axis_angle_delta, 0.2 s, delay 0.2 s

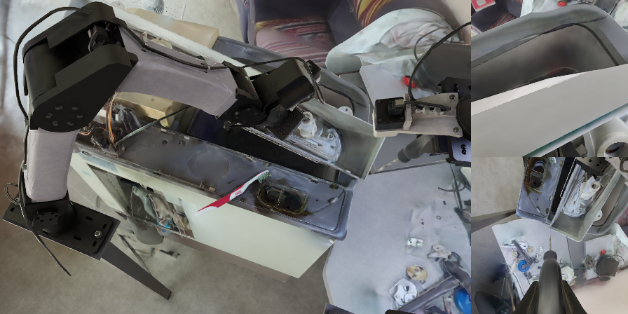R 247 -234 263, 13 19 -97, 93 31 18, 23. L 369 -23 45, 58 -21 -79, -43 -90 -7, 17. Camera -76 -77 705, 42 16 -89, 36 -93 0

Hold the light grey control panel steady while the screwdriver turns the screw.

right rotation: 1.00 -0.05 0.00 0.1; gripper: 0.0
left position: -0.1 0.0 -0.4; rotation: 0.64 0.75 0.16 0.5; gripper: 1.2
